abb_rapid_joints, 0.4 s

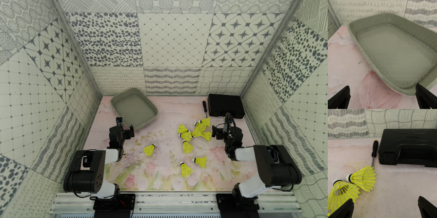R joints 0 91 23 45 -1 1, 396 -301 87, 92 2 -40, 1 -100 -1, 91. L joints -1 86 23 40 -3 -2, 392 310 94, 91 4 -41, 5 -100 1, 91. Camera -106 62 878, 63 0 -77, 0 -100 0
T_ROB_R: MoveAbsJ [0.2,90.5,23.1,45.0,-1.0,0.7], vmax, fine, tool0;
T_ROB_R: g_MoveTo 91.4;
T_ROB_L: MoveAbsJ [-0.7,86.1,23.3,40.1,-3.2,-1.8], vmax, fine, tool0;
T_ROB_L: g_MoveTo 91.4;

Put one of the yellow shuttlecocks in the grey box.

T_ROB_L: MoveAbsJ [-7.2,77.5,30.2,15.0,-8.2,-0.5], vmax, fine, tool0;
T_ROB_L: g_MoveTo 81.5;
